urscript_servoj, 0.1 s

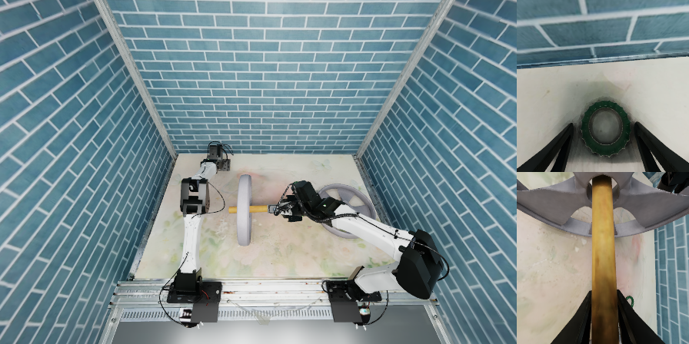R joints 41 82 59 -25 -7 -57, 284 -35 157, 42 51 -75, 86 4 50, 29. L joints -2 150 123 -21 0 0, 657 278 14, 67 -3 -74, -5 -100 0, 78. Camera -109 75 879, 63 -2 -77, -1 -100 1
servoj([0.7143, 1.4289, 1.0254, -0.4432, -0.1176, -1.0007]) # right
rq_move(175) # right
servoj([-0.0367, 2.6166, 2.1462, -0.3595, 0.0000, 0.0065]) # left
rq_move(39) # left

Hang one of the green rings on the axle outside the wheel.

rq_move(255) # right
servoj([-0.0406, 2.6193, 2.1557, -0.3662, -0.0023, 0.0038]) # left
rq_move(59) # left
